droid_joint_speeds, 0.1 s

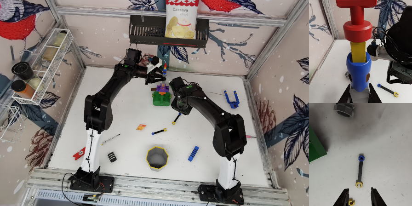R joints 31 118 100 -61 8 55, 391 -103 101, 22 -2 -98, -43 -90 -7, 29. L joints -15 134 125 -31 68 40, 497 3 240, 2 -96 -27, -100 -2 -1, 18. Camera -92 14 935, 53 3 -85, 8 -100 1

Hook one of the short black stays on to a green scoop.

[-0.04, 0.29, 0.39, -0.28, -0.12, 0.11, 0.67, 0.00, 0.00, 0.00, -0.01, -0.01, 0.00, 1.00]
